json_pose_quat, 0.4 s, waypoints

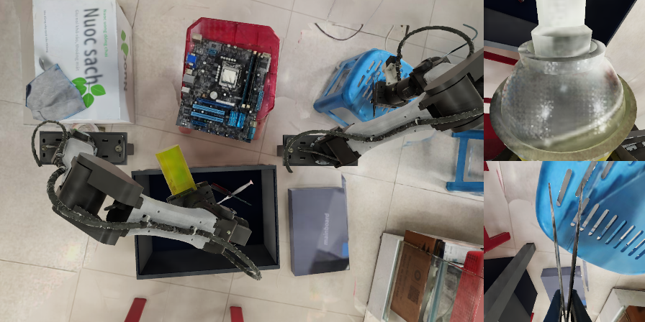R 155 -517 376, -6 6 -100, -12 -99 -5, 10. L -113 55 488, 20 30 -93, -39 90 21, 63. Camera -6 1 1354, -3 -11 -99, 1 -99 11
{"right": {"position": [0.155, -0.517, 0.376], "rotation": [0.028, -0.997, 0.058, 0.034], "gripper": 0.010}, "left": {"position": [-0.113, 0.055, 0.488], "rotation": [0.131, -0.185, 0.965, 0.131], "gripper": 0.063}}

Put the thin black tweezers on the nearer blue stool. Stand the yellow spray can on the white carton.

{"right": {"position": [0.159, -0.554, 0.307], "rotation": [0.004, -0.999, -0.001, -0.037], "gripper": 0.000}, "left": {"position": [-0.029, 0.083, 0.566], "rotation": [0.205, -0.490, 0.842, 0.094], "gripper": 0.023}}
